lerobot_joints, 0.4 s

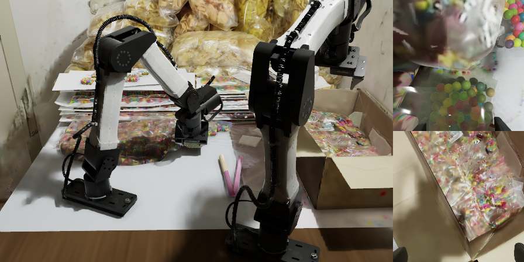R joints -13 76 98 -83 -5 -11, 275 -277 319, 48 -2 -88, -2 -100 2, 94. L joints -28 104 52 -17 -24 -43, 354 118 15, 48 20 -86, 34 -94 -3, 54. Camera -629 -319 642, 81 35 -48, 40 -92 0
{"right_j1.pos": -12.6, "right_j2.pos": 76.3, "right_j3.pos": 97.6, "right_j4.pos": -82.9, "right_j5.pos": -5.0, "right_j6.pos": -10.7, "right_grip.pos": 100, "left_j1.pos": -27.8, "left_j2.pos": 104.3, "left_j3.pos": 52.1, "left_j4.pos": -16.5, "left_j5.pos": -23.6, "left_j6.pos": -42.7, "left_grip.pos": 57}

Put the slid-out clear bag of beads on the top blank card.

{"right_j1.pos": -12.6, "right_j2.pos": 76.3, "right_j3.pos": 97.6, "right_j4.pos": -82.9, "right_j5.pos": -5.0, "right_j6.pos": -10.7, "right_grip.pos": 100, "left_j1.pos": -27.6, "left_j2.pos": 104.6, "left_j3.pos": 52.7, "left_j4.pos": -15.9, "left_j5.pos": -22.6, "left_j6.pos": -42.0, "left_grip.pos": 58}
